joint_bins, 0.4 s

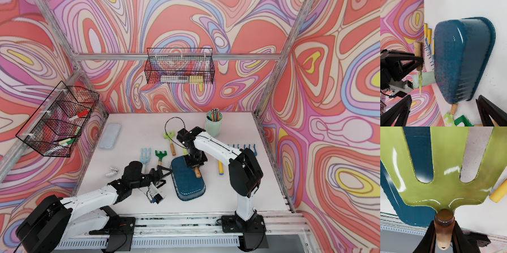R joints 42 107 89 -78 -2 23, 240 -86 123, -11 -4 -99, 31 -95 0, 23. L joints -35 65 16 18 30 106, 196 59 111, 31 -84 -45, -16 42 -89, 96. Camera -126 -54 899, 64 -1 -77, -1 -100 0

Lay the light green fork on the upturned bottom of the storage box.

134 125 124 129 127 137 19 128 128 128 128 128 128 255
